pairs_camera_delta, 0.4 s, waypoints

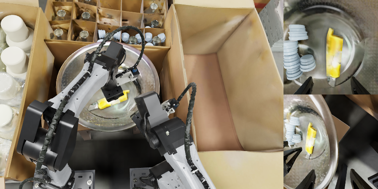R 4 89 706, -22 -1 98, 58 80 14, 58. L -114 -14 799, 0 28 96, 46 85 -25, 63. Camera 1143, 13 -37 -92

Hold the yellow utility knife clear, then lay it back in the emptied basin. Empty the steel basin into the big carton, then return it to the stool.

R: position x=+3 y=+1 z=+2 rotation rx=+0.4 ry=+1.2 rz=+0.1 grip=-1 | L: position x=+2 y=+12 z=+15 rotation rx=-2.4 ry=+1.1 rz=+2.3 grip=-1
